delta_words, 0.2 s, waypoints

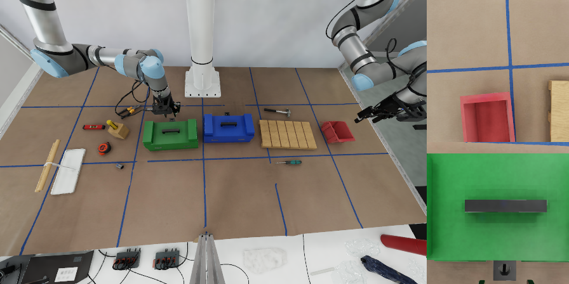R -207 674 473, 0 100 0, -100 0 -9, 48. L 789 566 391, 4 100 -3, -100 4 0, 88. Camera 807, 5 91 42, 100 -5 0

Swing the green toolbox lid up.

R down 29 away 1 close 1 L open 1
